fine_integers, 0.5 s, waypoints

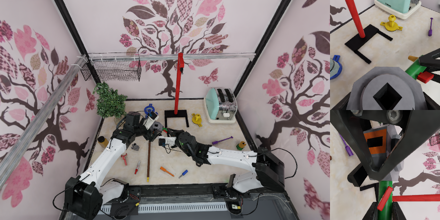R 279 36 218, 79 54 -30, 46 -20 86, 17. L 299 115 227, 49 -64 -59, -79 -61 0, 78. Camera -127 63 894, 65 -1 -76, -3 -100 -1
27903,3609,21835,14977,17549,16390,1744,29931,11501,22671,22348,-11002,11401,7814

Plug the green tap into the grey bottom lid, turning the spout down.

26815,3305,21382,20292,21107,14366,0,30010,11324,23053,22161,-11069,11542,3730
